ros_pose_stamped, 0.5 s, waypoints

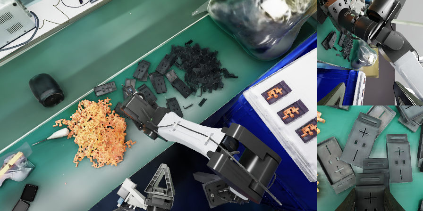R 359 -4 27, 47 8 -88, 28 -96 7, 41. L 134 -11 200, 89 -46 -7, 12 8 99, 74. Camera 152 -2 779, 27 -8 -96, -31 -95 0
right_pose: {position: {x: 0.3593, y: -0.0036, z: 0.0273}, orientation: {x: -0.958, y: -0.147, z: -0.247, w: 0.004}}
right_gripper: {position: 0.0407}
left_pose: {position: {x: 0.1343, y: -0.0114, z: 0.1997}, orientation: {x: 0.598, y: 0.421, z: 0.317, w: 0.604}}
left_gripper: {position: 0.0742}

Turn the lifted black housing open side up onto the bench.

right_pose: {position: {x: 0.3545, y: -0.0125, z: 0.0943}, orientation: {x: -0.958, y: -0.105, z: -0.243, w: 0.107}}
right_gripper: {position: 0.0298}
left_pose: {position: {x: 0.1343, y: -0.0114, z: 0.1999}, orientation: {x: 0.599, y: 0.421, z: 0.316, w: 0.604}}
left_gripper: {position: 0.0738}
